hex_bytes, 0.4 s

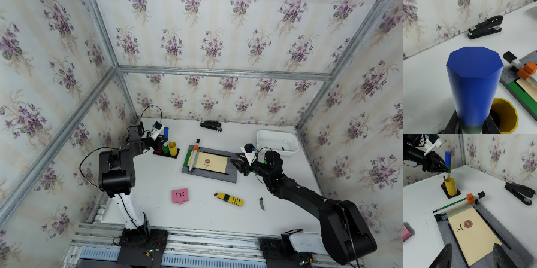R 173 704 453, -73 28 63, 67 6 74, 43. L -199 768 621, 62 47 63, 72 -3 -69, 24. Camera 889, 1 76 65, 100 -1 0

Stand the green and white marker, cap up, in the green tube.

80080080080080080087A7B47EE8297F67D87E7D17
